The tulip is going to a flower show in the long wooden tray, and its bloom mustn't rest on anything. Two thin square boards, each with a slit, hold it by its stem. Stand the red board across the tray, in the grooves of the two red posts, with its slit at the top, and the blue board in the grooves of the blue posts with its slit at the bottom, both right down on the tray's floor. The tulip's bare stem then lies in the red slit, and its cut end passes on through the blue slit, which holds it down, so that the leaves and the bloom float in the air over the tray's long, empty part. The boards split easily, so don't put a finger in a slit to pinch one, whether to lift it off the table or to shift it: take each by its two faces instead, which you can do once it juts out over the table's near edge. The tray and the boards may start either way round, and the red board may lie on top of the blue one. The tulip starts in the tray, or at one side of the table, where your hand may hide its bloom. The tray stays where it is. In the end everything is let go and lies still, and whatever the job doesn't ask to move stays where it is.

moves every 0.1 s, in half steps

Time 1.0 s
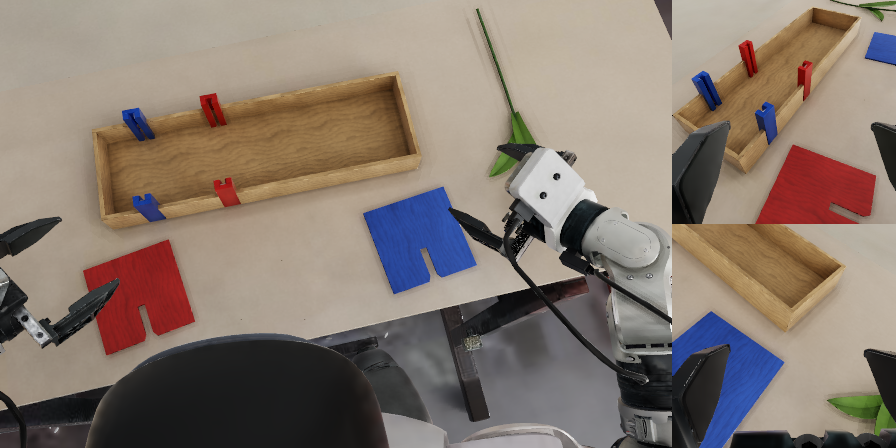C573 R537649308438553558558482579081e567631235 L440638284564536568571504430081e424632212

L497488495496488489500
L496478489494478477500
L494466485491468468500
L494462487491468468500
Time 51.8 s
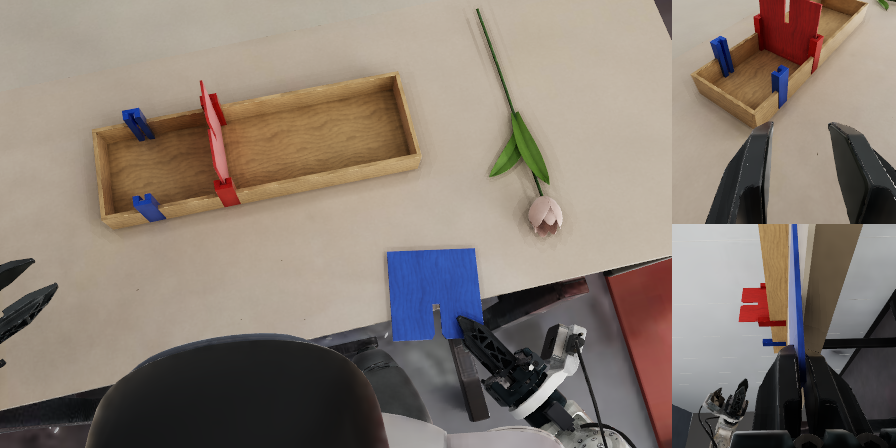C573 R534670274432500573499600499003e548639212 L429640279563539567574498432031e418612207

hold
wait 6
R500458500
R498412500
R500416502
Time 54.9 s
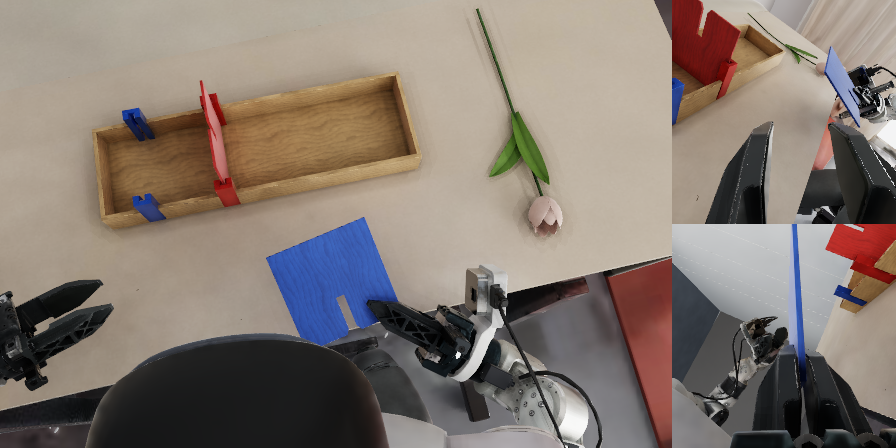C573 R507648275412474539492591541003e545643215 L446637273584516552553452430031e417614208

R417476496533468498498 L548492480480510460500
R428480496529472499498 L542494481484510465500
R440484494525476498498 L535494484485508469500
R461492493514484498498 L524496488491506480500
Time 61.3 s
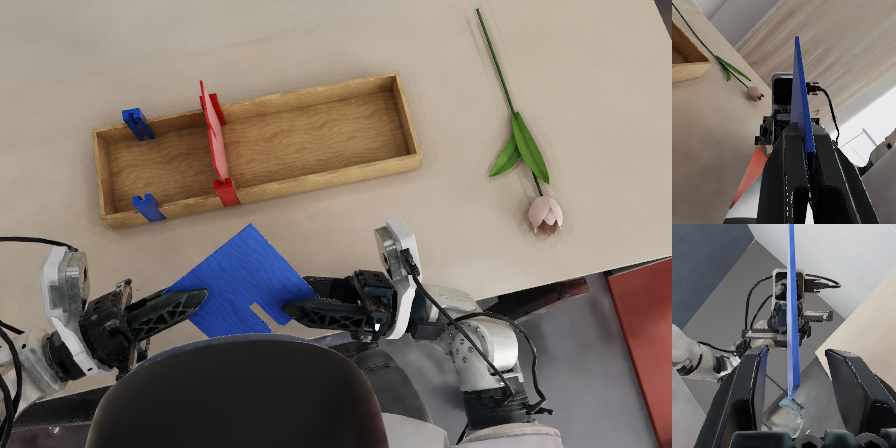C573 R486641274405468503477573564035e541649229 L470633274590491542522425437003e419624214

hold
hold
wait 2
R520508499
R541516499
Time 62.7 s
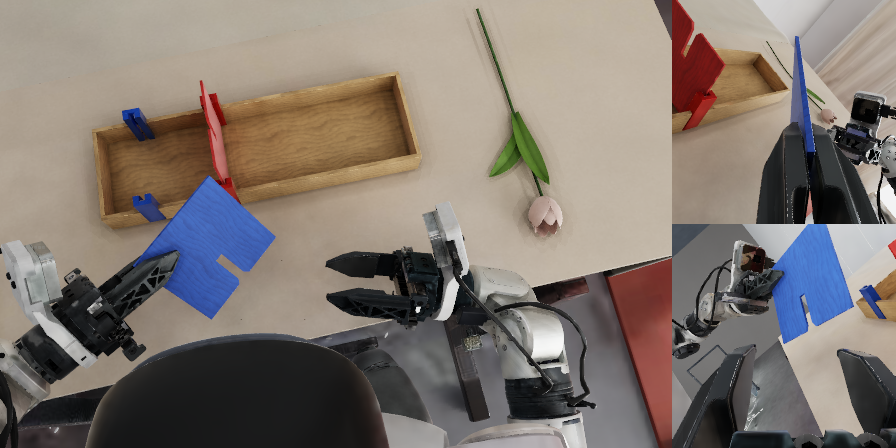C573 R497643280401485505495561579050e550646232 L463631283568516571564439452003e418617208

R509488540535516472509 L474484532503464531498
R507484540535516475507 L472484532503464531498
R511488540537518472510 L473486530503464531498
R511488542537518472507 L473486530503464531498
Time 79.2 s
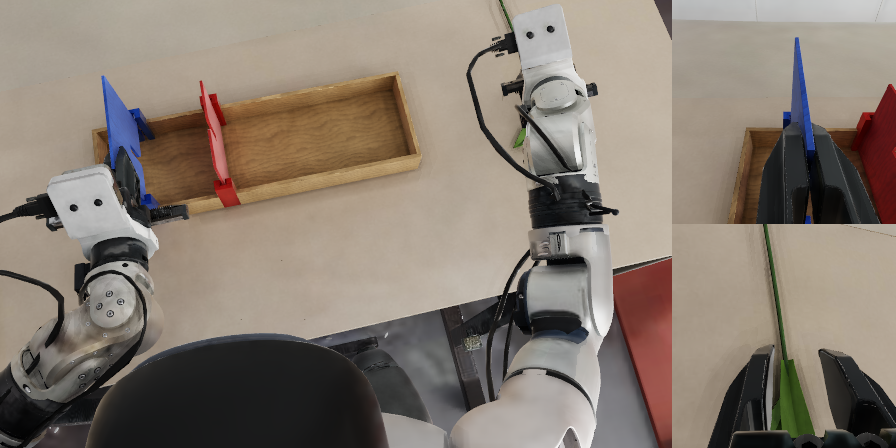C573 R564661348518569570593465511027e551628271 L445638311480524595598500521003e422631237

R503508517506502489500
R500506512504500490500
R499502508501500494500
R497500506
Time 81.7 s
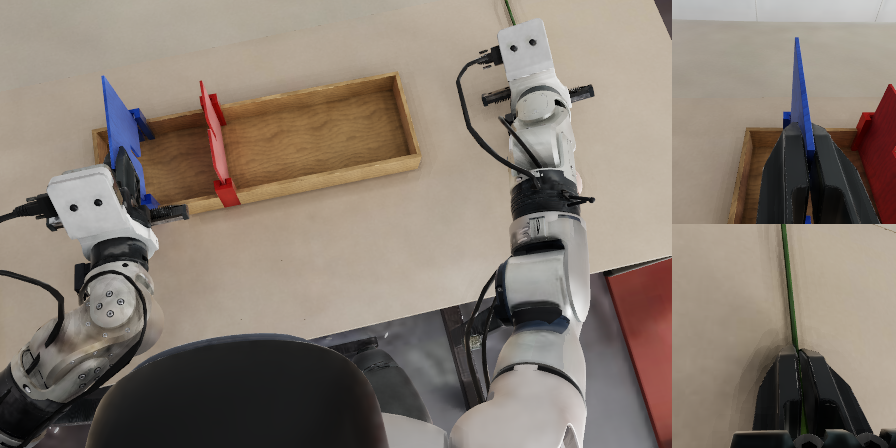C573 R564669352520565573591459511003e547628274 L445638311480524595598500521003e422631237

R499508496
R501508496
R501478496
R501450496
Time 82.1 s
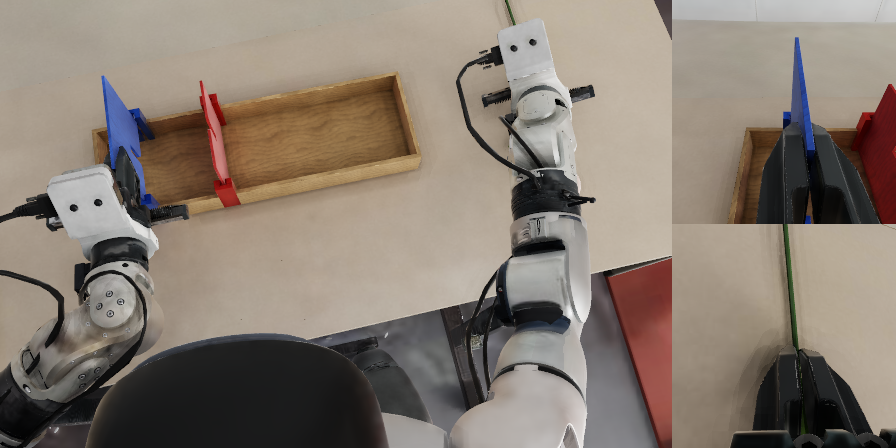C573 R564669352520566572591459512002e547628274 L445638311480524595598500521003e422631237

R500426498
R501408506
R501434506
R501460508506502501498
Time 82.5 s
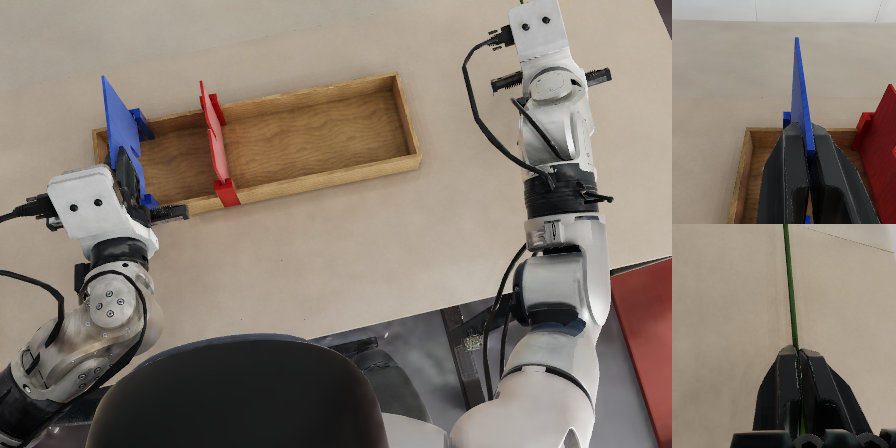C573 R564659350521568570591460512002e550626273 L445638311480524595598500521003e422631237

R501478508506500501498
R503480509506500501498
R503478509508500501498
R503478509508500499498
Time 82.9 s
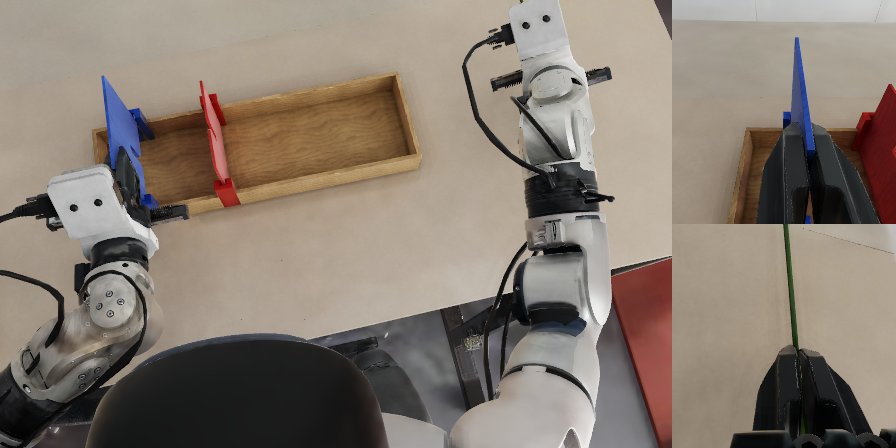C573 R564658351520568571591460513002e550626273 L445638311480524595598500521003e422631237

R503482509506500499498
R503490505
R504496503
hold
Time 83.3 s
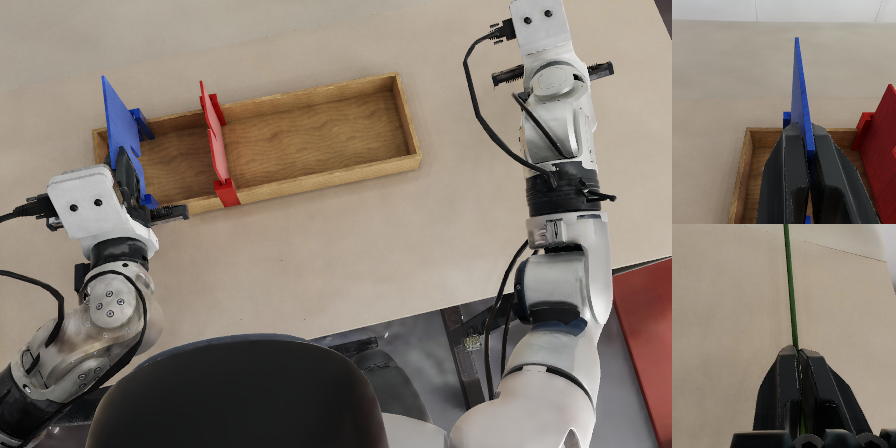C573 R564657351520566572591460512002e550626273 L445638311480524595598500521003e422631237

hold
hold
R473490491496488499498
R444480482492476497498
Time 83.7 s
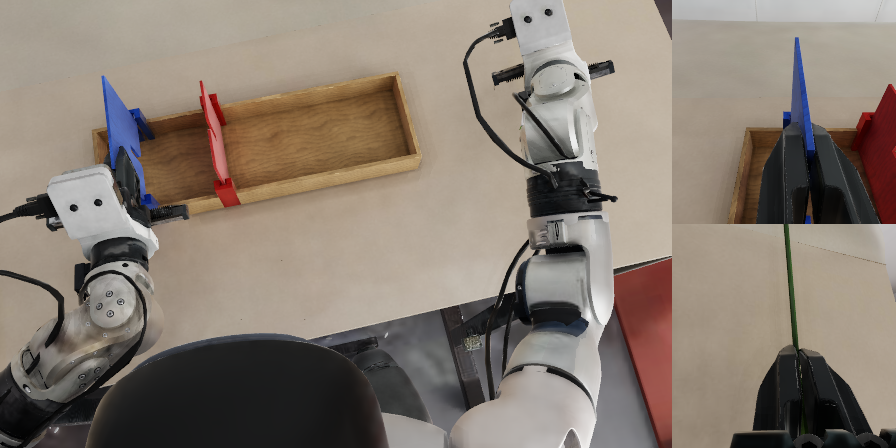C573 R562655351518566573590459514002e551626273 L445638311480524595598500521003e422631237

R441482480490474496498
R433488476487470496498
R429488474487468496498
R437490475489472496498
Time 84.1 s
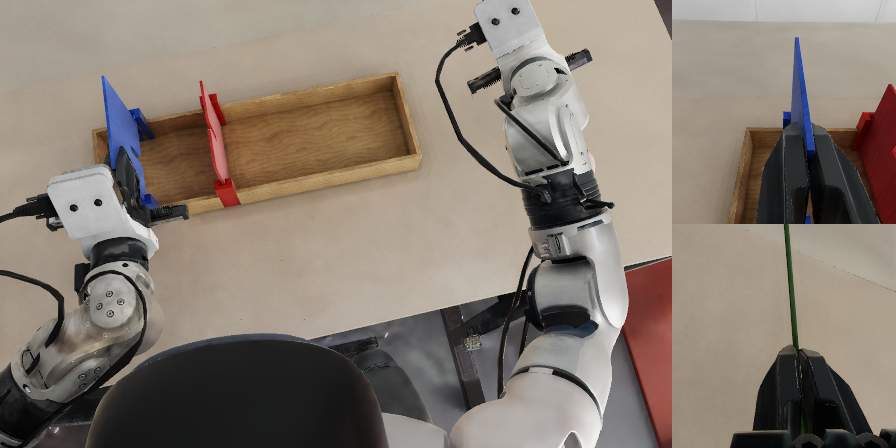C573 R552651348508570571585458532002e553625272 L445638311480524595598500521003e422631237

R433488476488472498498
R429484474486470498498
R439486477488472498499
R437488475487472496499
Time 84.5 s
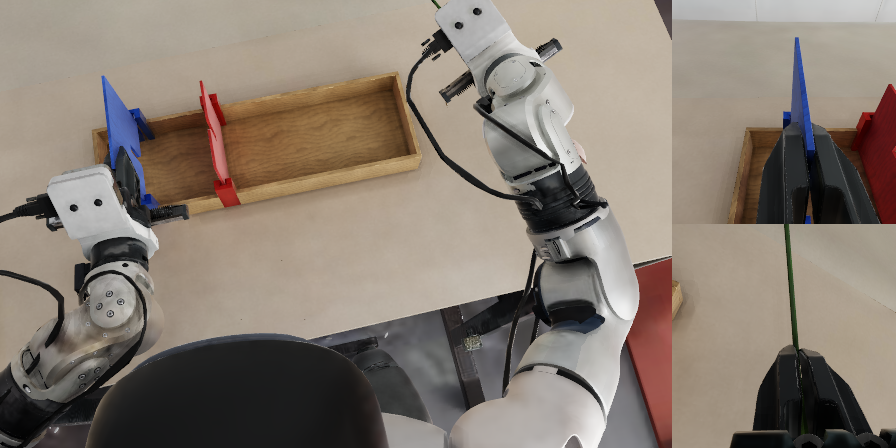C573 R541647345497573568578459548002e553622273 L445638311480524595598500521003e422631237

R432486472487468496498
R439488475489474496498
R440490473486472498499
R432488472486470498498
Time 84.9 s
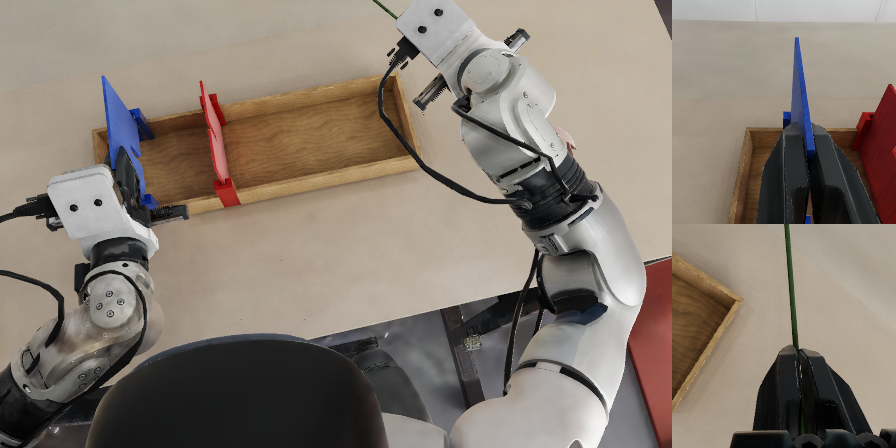C573 R530643342488577562567460563002e553618276 L445638311480524595598500521003e422631237

R441490476488474498498
R440492473487474496498
R436488473487470496499
R443488476489474496498
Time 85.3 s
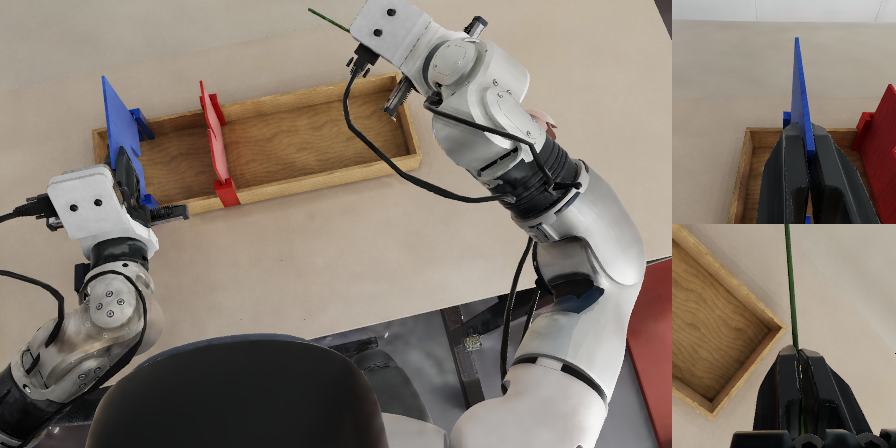C573 R518640338479581555554462575002e550613279 L445638311480524595598500521003e422631237

R444490474486474498498
R436486473486470498499
R441488478486474498498
R439492475487472496499
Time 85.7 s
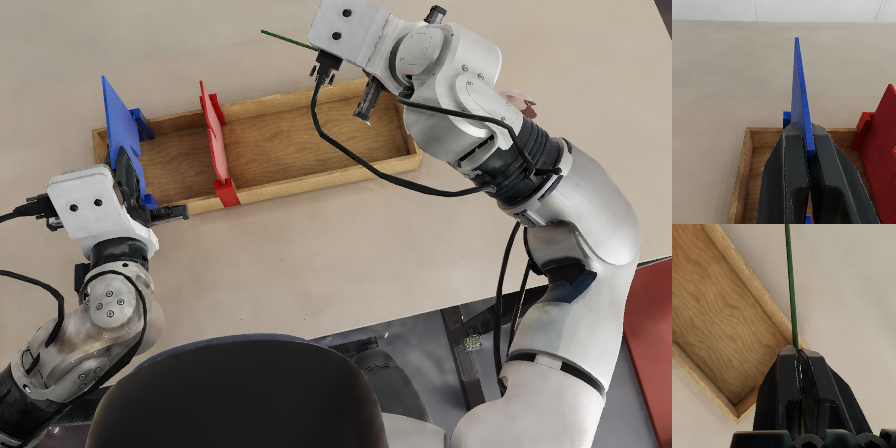C573 R509636335473584548541465584002e548608281 L445638311480524595598500521003e422631237

R433490474485470495498
R441490476486474498499
R441490476486474498499
R435488475486470498499
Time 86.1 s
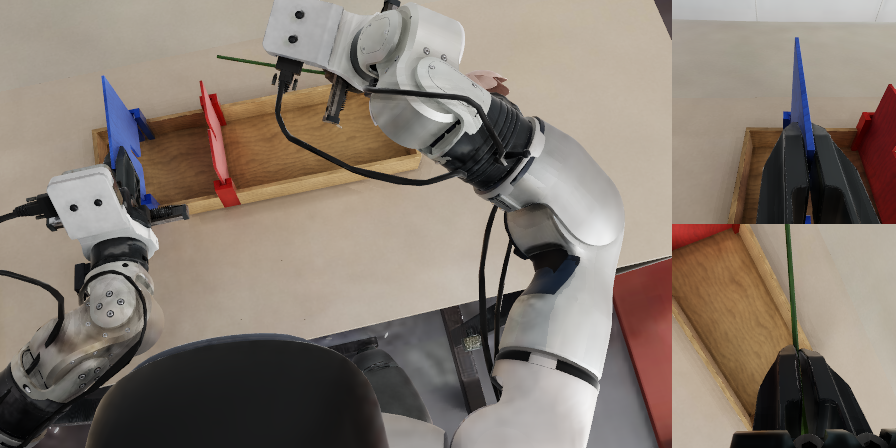C573 R497633331468587536524471593002e542603284 L445638311480524595598500521003e422631237

R443488480488474498499
R448496481487472496499
R450500481487470496499
R456502484489474496499
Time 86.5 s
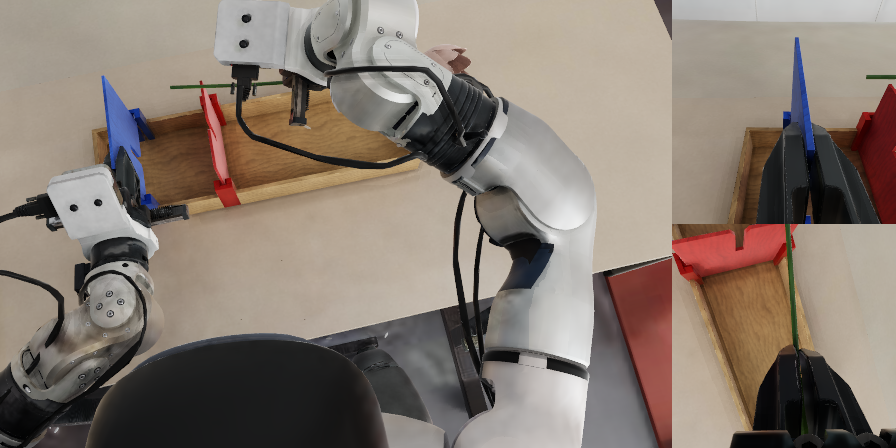C573 R488632328464590524506476597002e535600286 L445638311480524595598500521003e422631237

R465506490488476498499
R467508490490476498499
R467508492490474498499
R479504494494482497499
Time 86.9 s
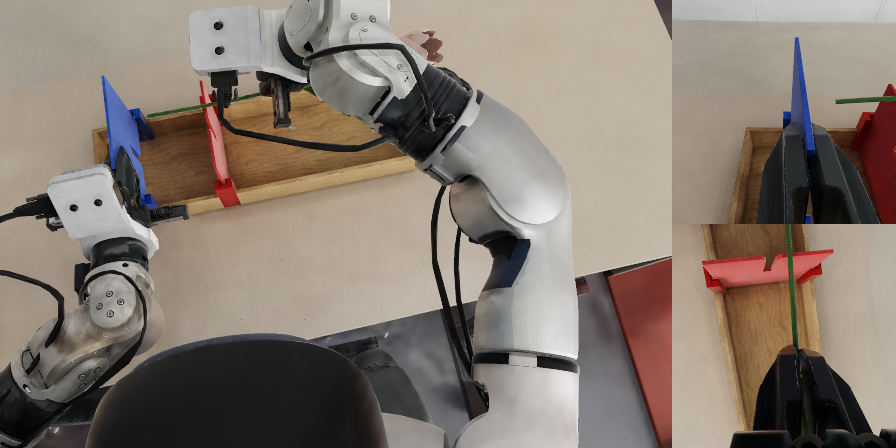C573 R482633326462592513491482598002e530599286 L445638311480524595598500521003e422631237

R484506497496488497498
R488508498496490497499
R484510497496490497499
R486510500496490497499
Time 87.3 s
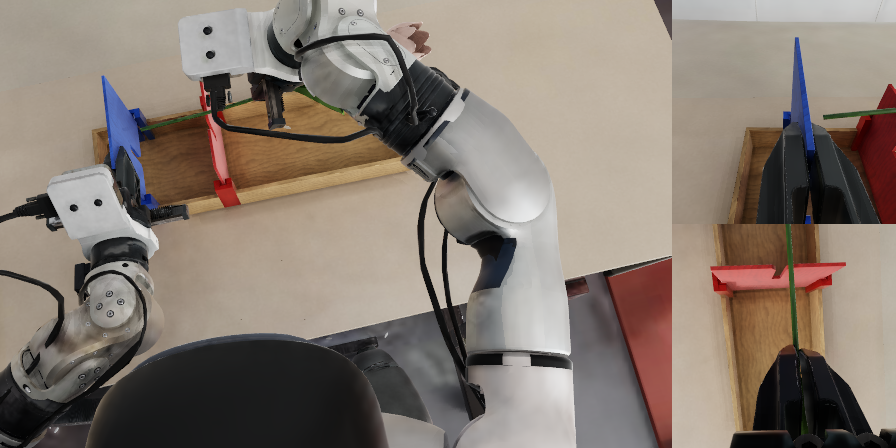C573 R480635325463592509485485598002e528599286 L445638311480524595598500521003e422631237

R486510498496490497498
R488510498496490499498
R492506499498494500498
R496502501
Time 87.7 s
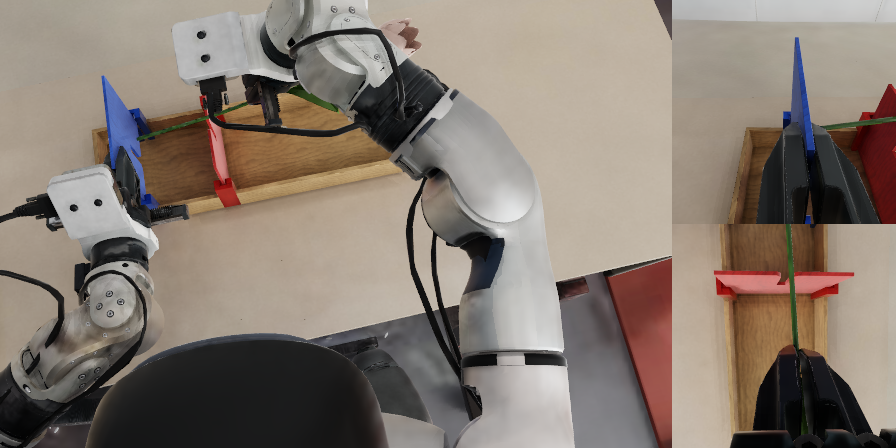C573 R479636325463593505480486597002e526600286 L445638311480524595598500521003e422631237

hold
hold
hold
R496500497
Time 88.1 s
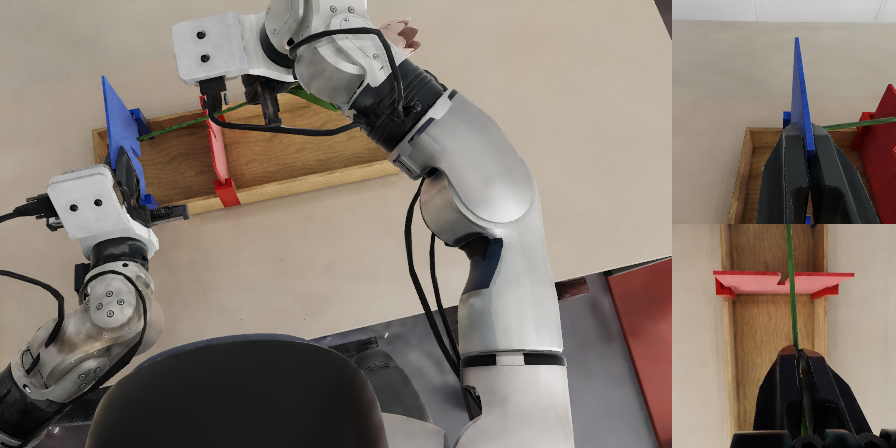C573 R478636325463593505480487597002e525600286 L445638311480524595598500521003e422631237

hold
hold
hold
R496502497502498486499
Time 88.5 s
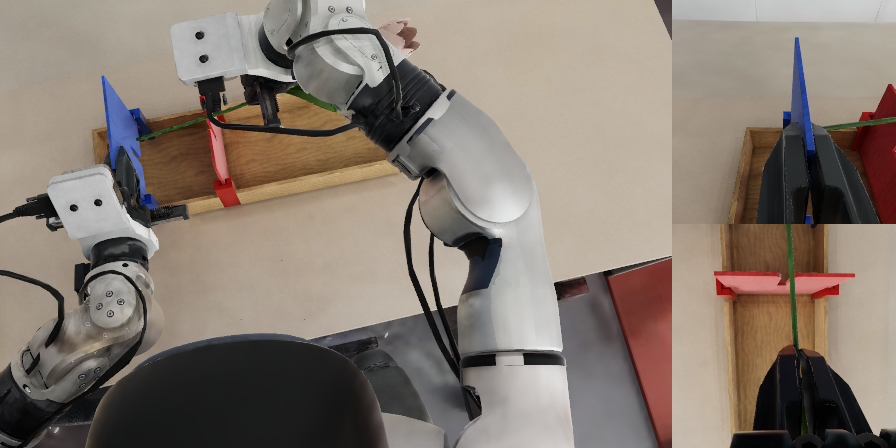C573 R478636325464593505480486597002e524600286 L445638311480524595598500521003e422631237

R492504497504496474499
R498516500504498476499
R508526503502502488499
R510536504
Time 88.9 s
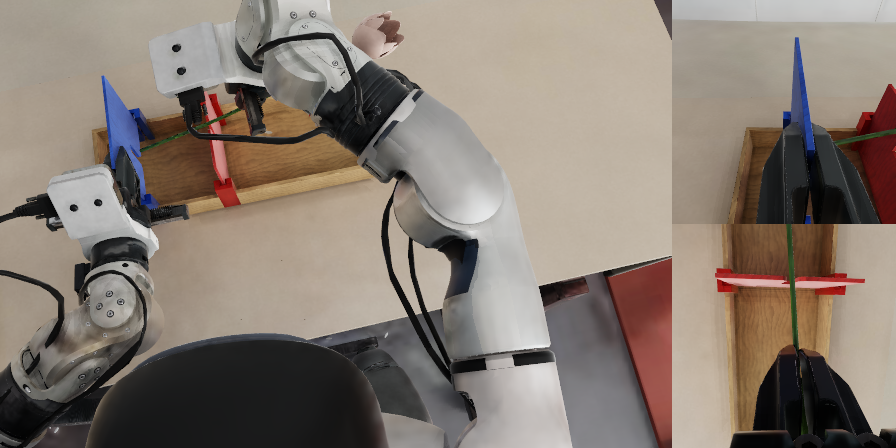C573 R477638324473596506476487596002e520599286 L445638311480524595598500521003e422631237

R506542503
R504546503
R500546502
R488538498
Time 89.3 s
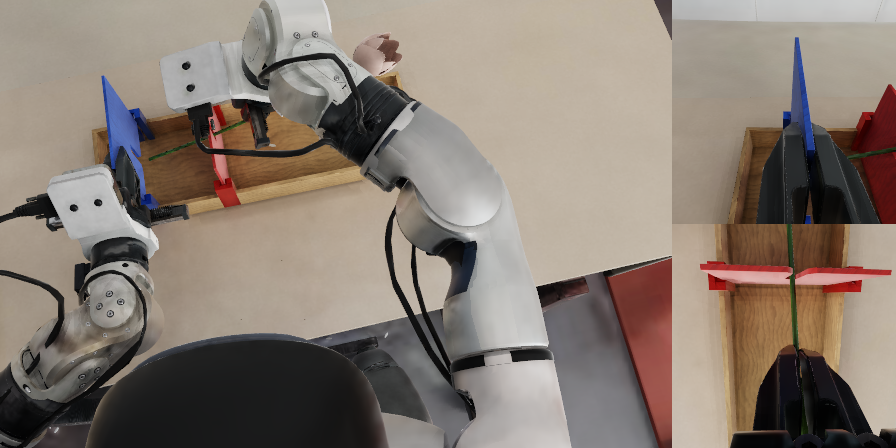C573 R477645324473596506477487596002e520602286 L445638311480524595598500521003e422631237

R482530497
R488520498
R492516499500502502499
R490514498
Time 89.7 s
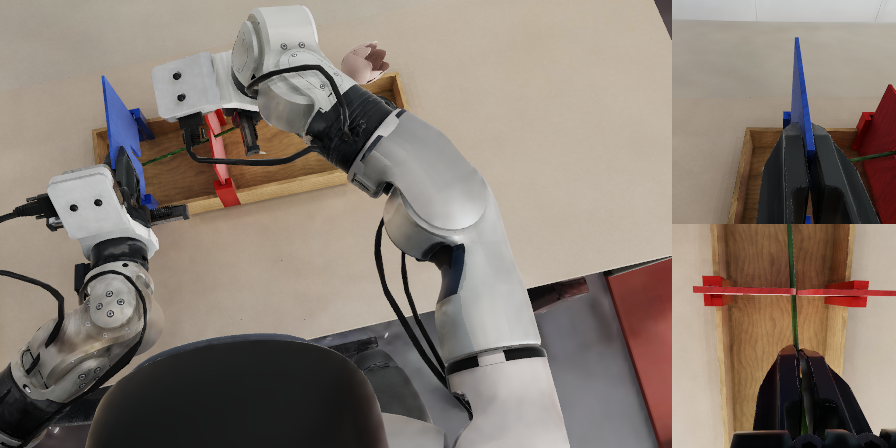C573 R474648324473596507477486596002e518604285 L445638311480524595598500521003e422631237

R487516496
R485514495
R486512498
R486510498498500502499
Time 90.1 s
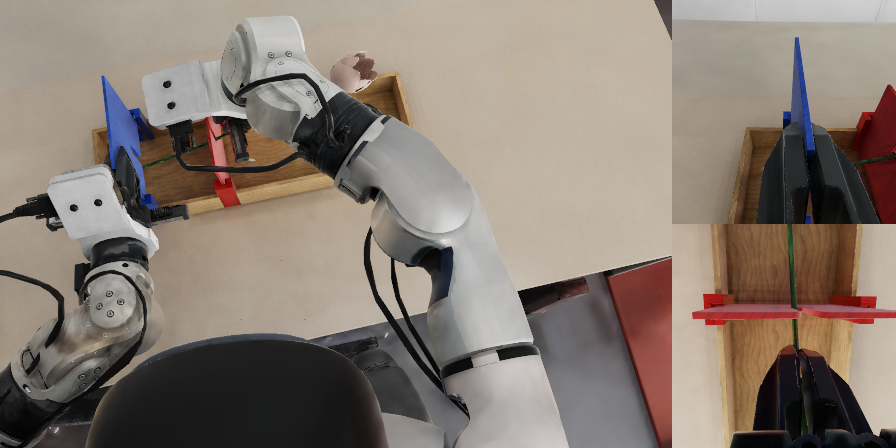C573 R471650323473596506477487596002e516605285 L445638311480524595598500521003e422631237

R488508498
R494504501
hold
hold
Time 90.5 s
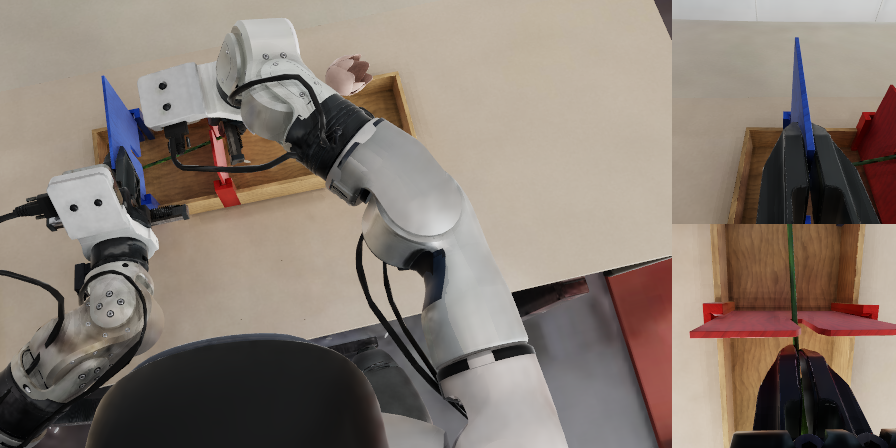C573 R470650323472596506477488597002e514605284 L445638311480524595598500521003e422631237

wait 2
L500506500
L500512500
L498512500
L498514500
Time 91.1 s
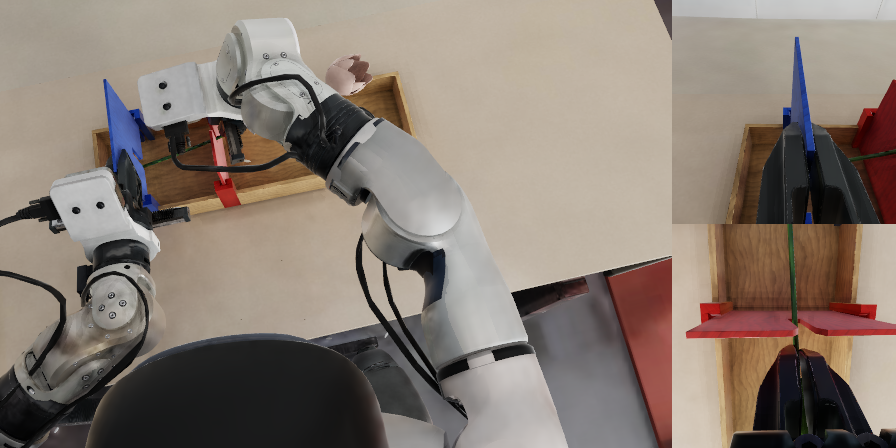C573 R470650323472596506477487596002e514605284 L445640311480525595598499521003e422632236

L500514500
L500514502
L500514502
L498514502
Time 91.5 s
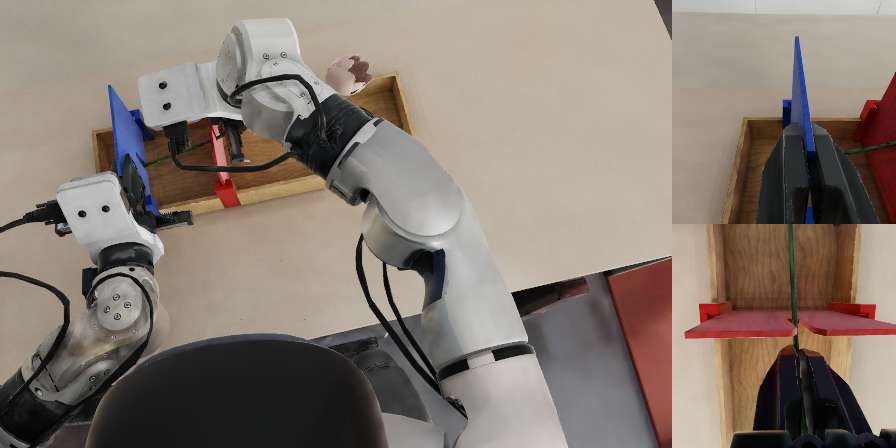C573 R470650323472596506477487596002e514605284 L445643311480525595598499521003e423633235

L498510502
L498510502
L500510502
L500510502
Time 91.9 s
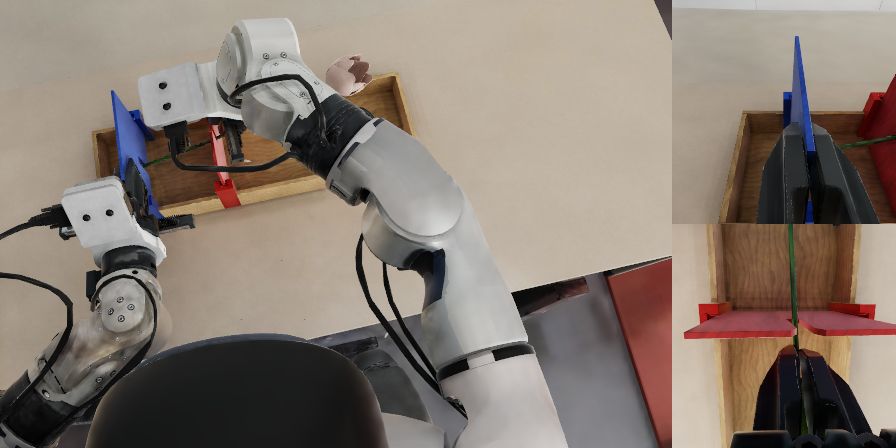C573 R470650323472596506477487596002e514605284 L445646311480525595598500521003e424634234

L500510502
L498510502
L498508502
L498510502
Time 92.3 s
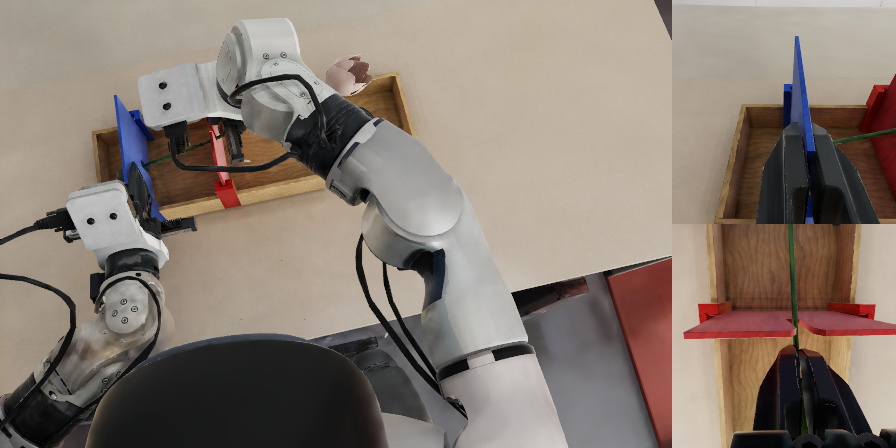C573 R470650323472596506477487596002e514605284 L445648310480526595598500521003e424635233

L500512502
L500510502
L500508502
L500512502
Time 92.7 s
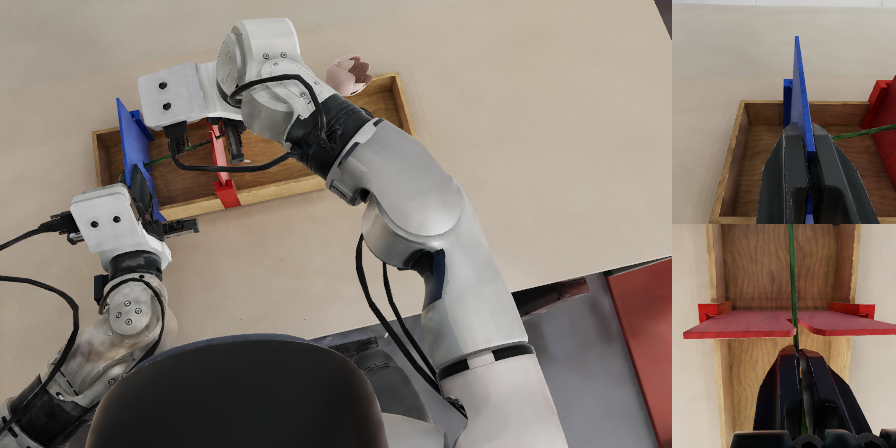C573 R470650323472596506477487596002e514605284 L445649311479524595598499521003e425636233

L500514502
L500500500
L500500500500500500498
L500498498
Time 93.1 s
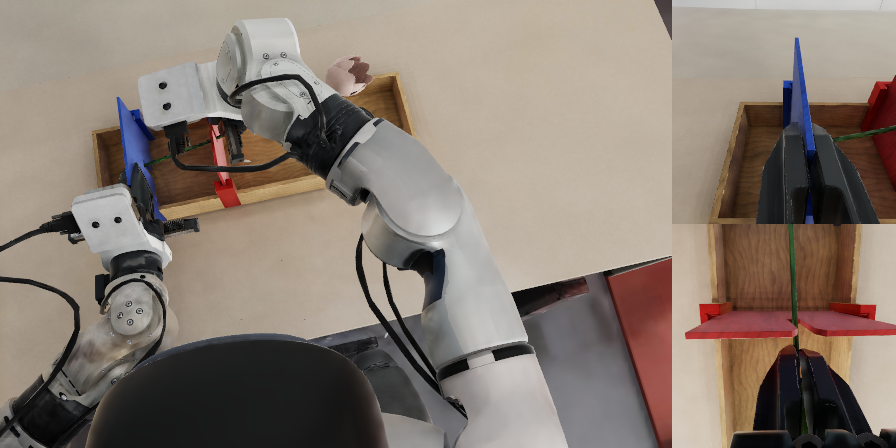C573 R470650323472596506477487596002e514605284 L445649311479523595598499521003e425636233

hold
hold
hold
R500500500500500502514
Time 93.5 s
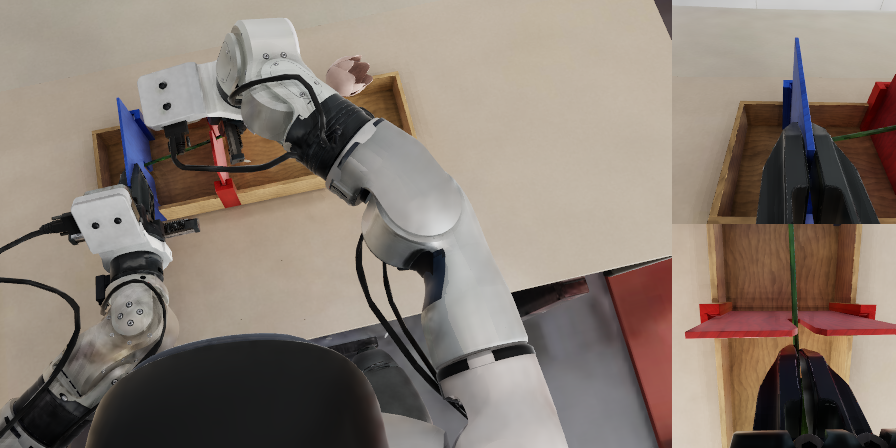C573 R470650323472596506477487596003e514605284 L445649311479523595598499522003e425636233

R500500500500500502508
hold
hold
hold
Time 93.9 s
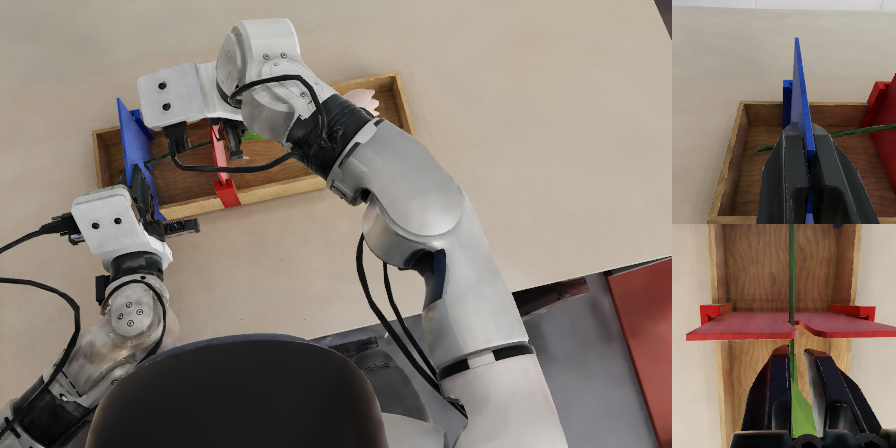C573 R470650323471596506477487596009e514605284 L445649311479523595598499521003e425636233

hold
hold
R500500500500500500507
R500500500500500500507
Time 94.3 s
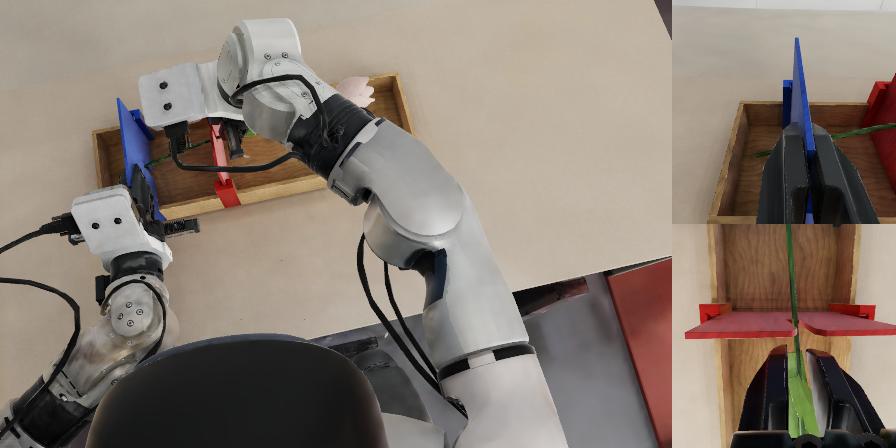C573 R470650323471596506477487596013e514605284 L445649311479523595598499521003e425636233

hold
hold
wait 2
R500500500500500500508
R500500500500500500508
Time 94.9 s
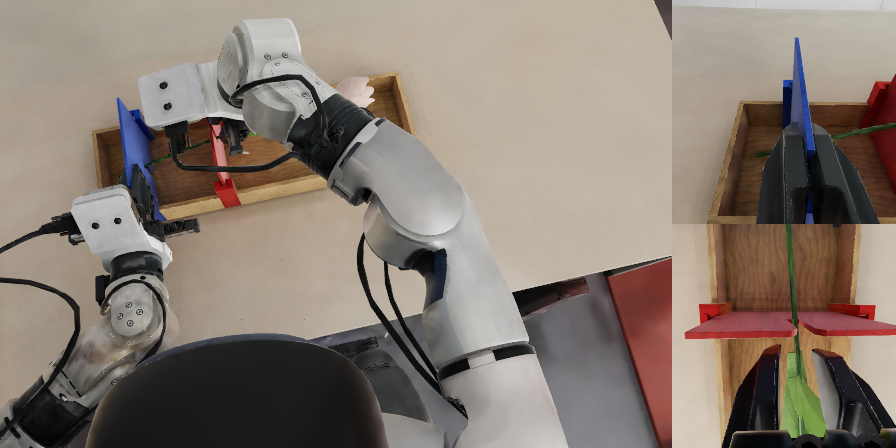C573 R470650323471596506477487596019e514605284 L445649311479523595598499521003e425636233

R500500500500500500505
hold
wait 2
R506474499 L500500500500500500514
R513448496 L500500500500500500514
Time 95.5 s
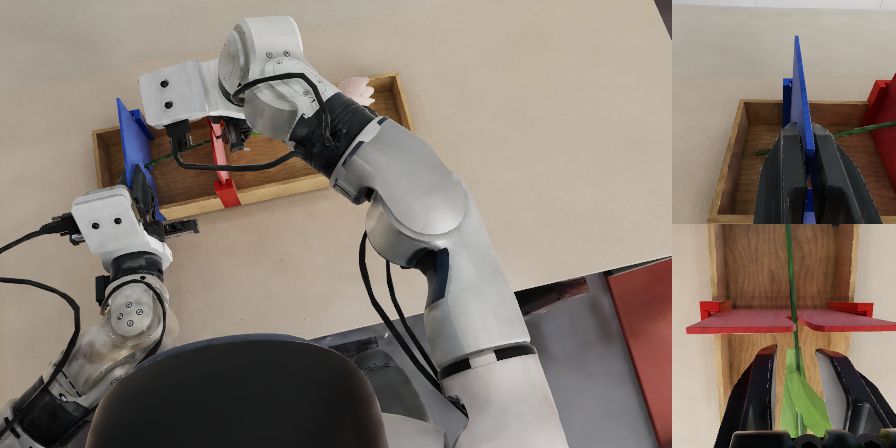C573 R471648323471596507477486596023e516604284 L445650311480524595598499521009e425636233

R519426493500502502500 L500500500500500500527
R518420487 L500498502502500500517
R529432471498506514509 L503492480502500500509
R540444458496512524509 L509488459
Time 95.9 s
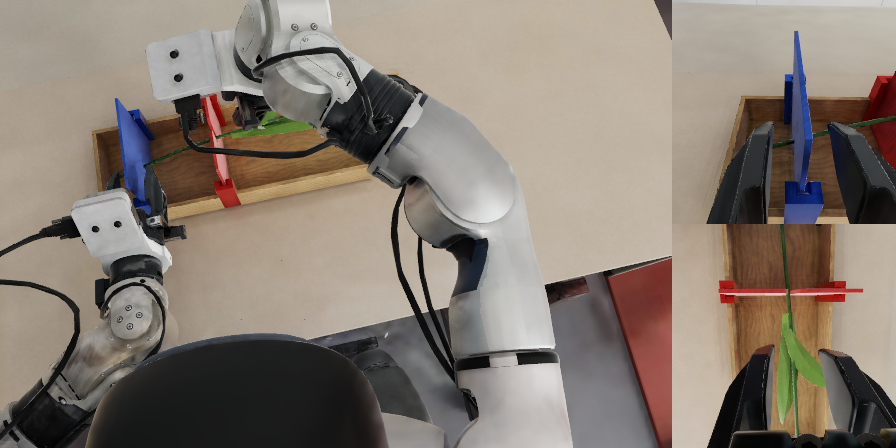C573 R477636322468594508481485597029e524600286 L445650309479524595598499522031e424635231

R538458454496512526505 L514484454
R533460451497510528509 L510478455502512500500
R537460450499512532509 L502474452498520500500
R536464455499512528505 L501474460498522500500
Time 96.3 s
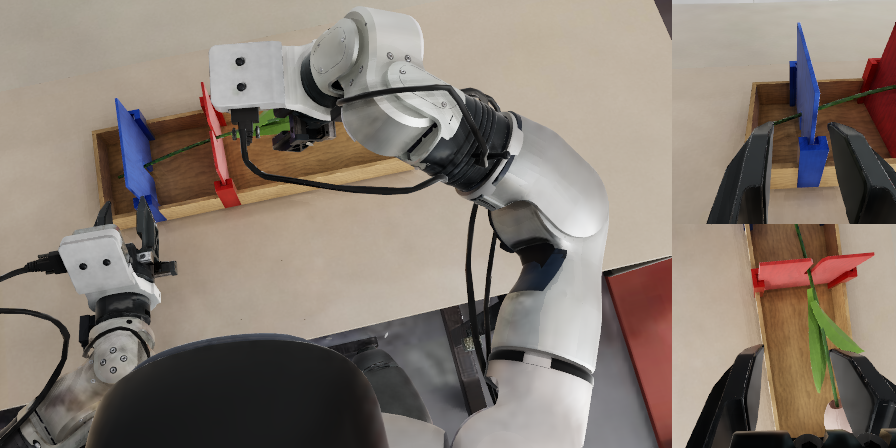C573 R486631315455589510493485599039e540603284 L445648300484526595599502516031e420629224

R532460457501512529509 L503472472501524494509
R533462461499512528509 L499476482501524496509
R536466466500512526505 L493476485500524498505
R523470473501508520500e541508477 L497478493503518496500
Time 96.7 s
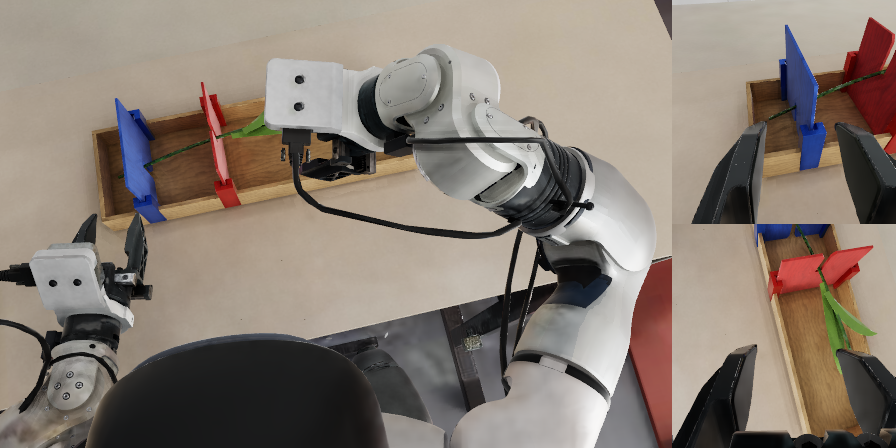C573 R493627308444582513502486599048e550606280 L444645295498528596600502502039e416617219

R511478486502504513500e522498488 L493478491501520496505
R501488492499502506500 L490480488498524498505
R498496498 L486478487498524500500
L492474499505514497500
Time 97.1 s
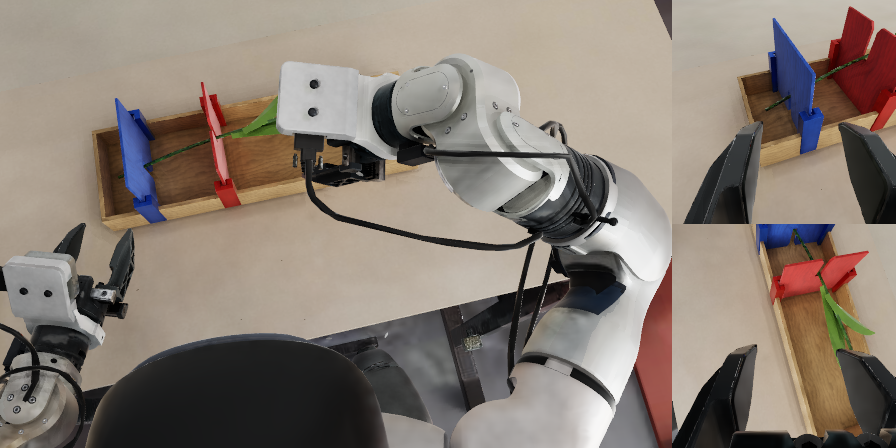C573 R493625307442580514504485599048e552606279 L442644292511532594599502488043e414604218

L493474503507510495500
L492480501505512497500
L489484496502514500500
L490474500506514499500
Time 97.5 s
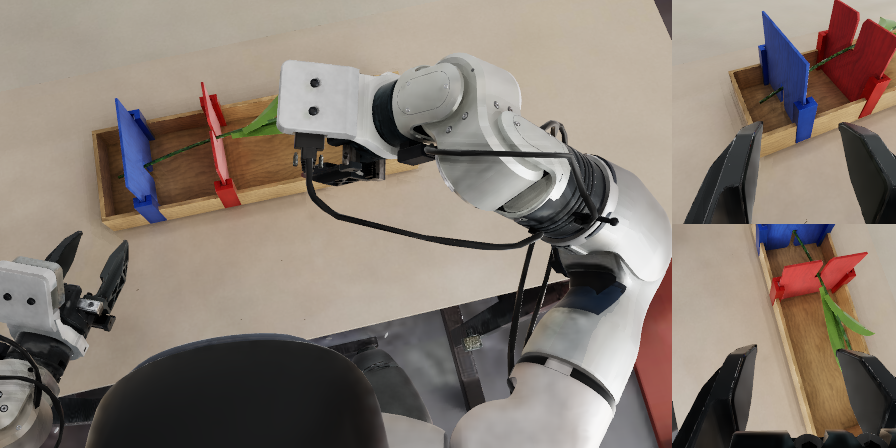C573 R493625307441580514504485599048e552606279 L441643289519535592598499480043e414596220

L486462508510514500500
L490470510508512503500
L491488505504506503500
L493496503
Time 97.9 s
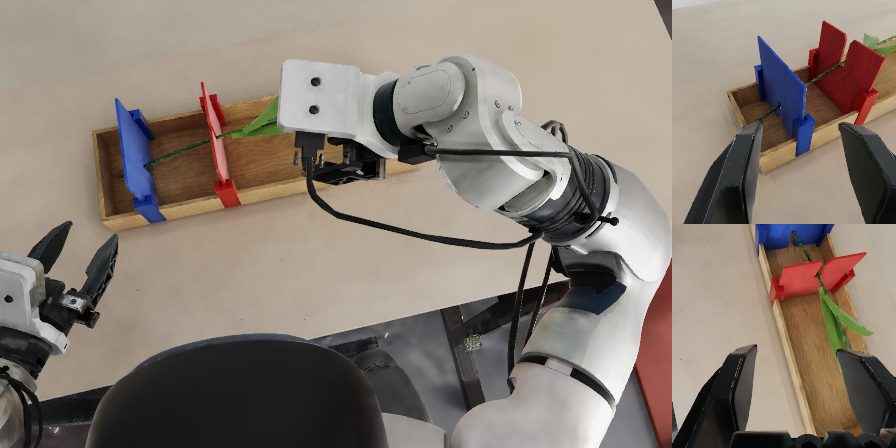C573 R493625307441579514504485599048e552606279 L441639290525531592596501473043e415597214

L492502501
L492502501
L492504499
L494502499
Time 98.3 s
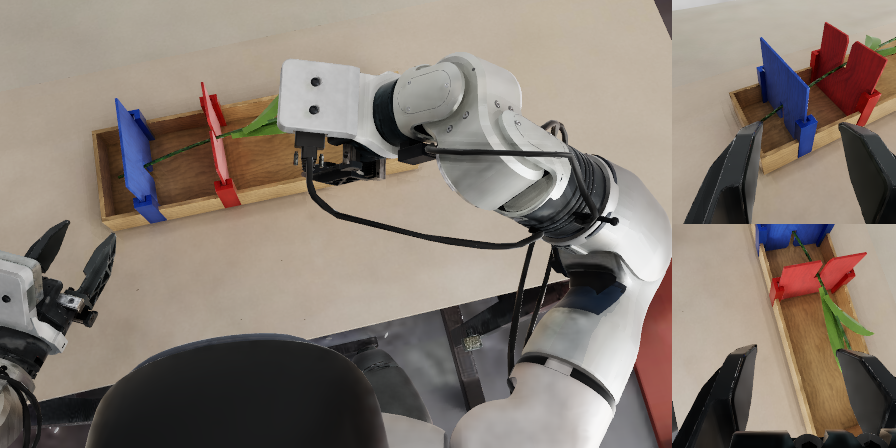C573 R493625307441579514504485599048e552606279 L440639290525531592596501474043e415597214

L496502499
L496502499
hold
hold
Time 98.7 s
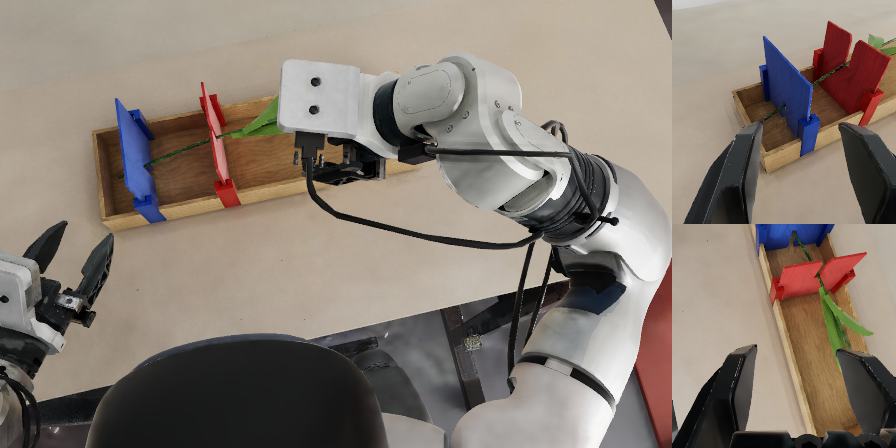C573 R493625307441579514504485599048e552606279 L440639290524531592597501474043e415597214

hold
hold
hold
hold
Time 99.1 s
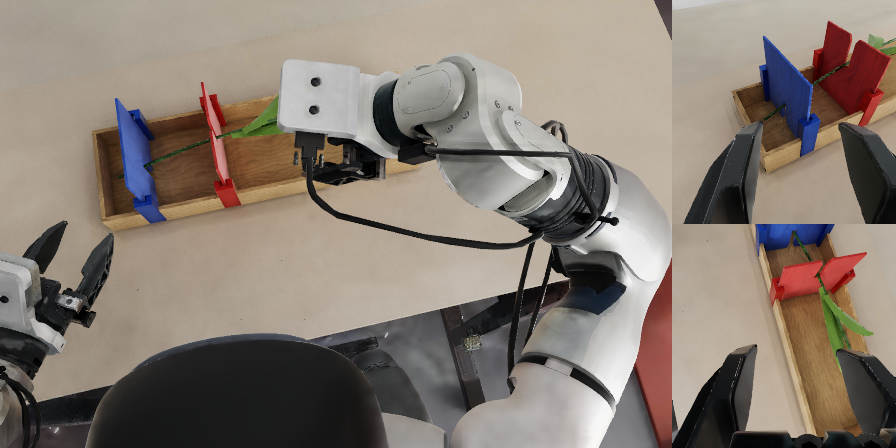C573 R493625307441579514504485599048e552606279 L440639290524531592597501474043e415597214

hold
hold
hold
hold
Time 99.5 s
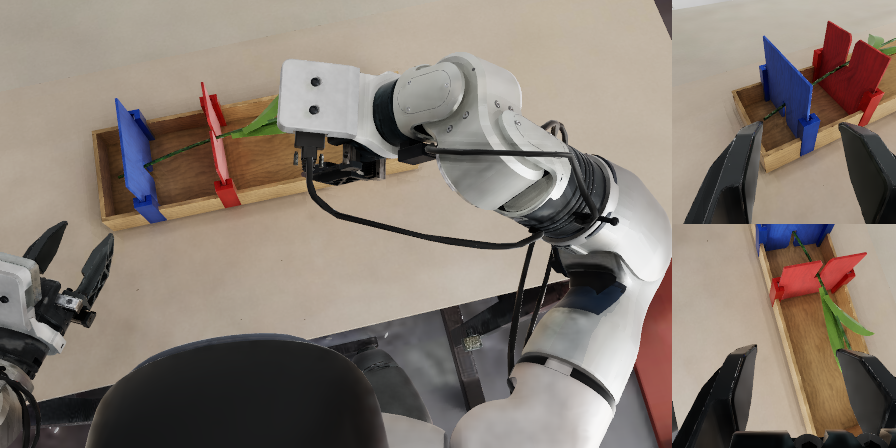C573 R493625307441579514504485599048e552606279 L440639290524531592597501474043e415597214

hold
hold
hold
hold
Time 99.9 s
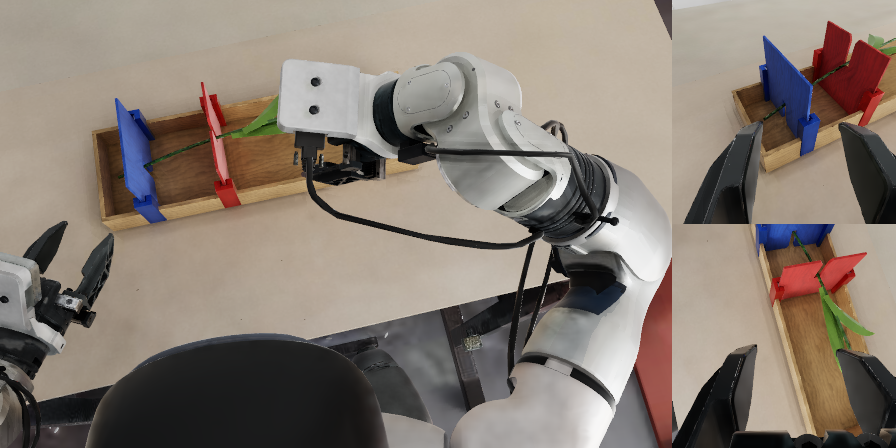C573 R493625307441579514504485599048e552606279 L440639290524531592597501474043e415597214

done
